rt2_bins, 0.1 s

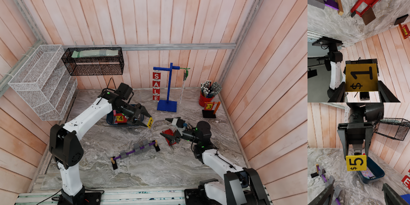R 276 -118 229, 41 91 -3, 90 -40 18, 75. L 306 -31 238, -22 -81 -54, 89 -39 22, 49. Camera -114 -51 893, 64 -2 -77, -3 -100 0

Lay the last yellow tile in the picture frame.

0 128 128 128 128 128 128 44 128 126 129 126 129 128 133
